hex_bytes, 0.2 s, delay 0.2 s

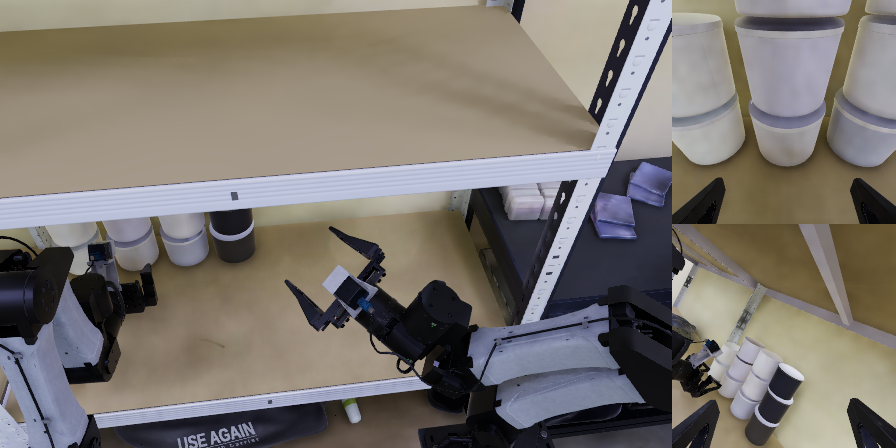R -30 587 522, -77 -33 55, 64 -50 59, 95. L -409 810 688, -12 24 96, 99 0 12, 94. Camera 880, 0 70 71, 100 0 0

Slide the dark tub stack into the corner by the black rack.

6FF7C3884803758834000800800800800800800000
